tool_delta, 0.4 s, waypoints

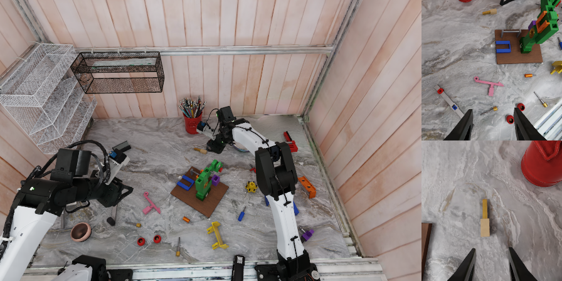R -5 797 619, -49 83 28, 47 -2 88, 36. L -273 628 330, 41 78 47, 81 -7 -59, 46. Camera 858, 0 77 63, 100 1 0

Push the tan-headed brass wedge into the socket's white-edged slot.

R503492515504501498501 L501478489518508490499
